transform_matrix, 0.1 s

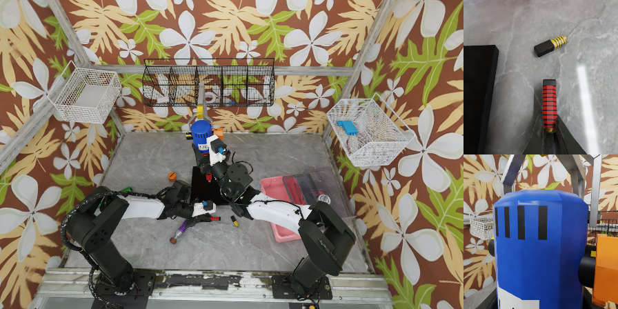R 354 36 352, 79 55 28, 57 -82 -1, 62. L 234 32 18, 1 -76 -65, -100 0 -1, 13. Camera -127 -66 871, 64 1 -77, 2 -100 0
right matrix: -0.224 0.575 0.787 0.354 -0.165 -0.818 0.551 0.036 0.960 -0.006 0.278 0.352; gripper: 0.062
left matrix: -0.005 -1.000 0.007 0.234 -0.652 -0.002 -0.759 0.032 0.759 -0.008 -0.652 0.018; gripper: 0.013

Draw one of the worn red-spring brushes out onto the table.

right matrix: -0.225 0.576 0.786 0.353 -0.165 -0.817 0.552 0.037 0.960 -0.006 0.279 0.352; gripper: 0.050
left matrix: 0.004 -1.000 -0.001 0.231 -0.656 -0.002 -0.755 0.035 0.755 0.004 -0.656 0.014; gripper: 0.010
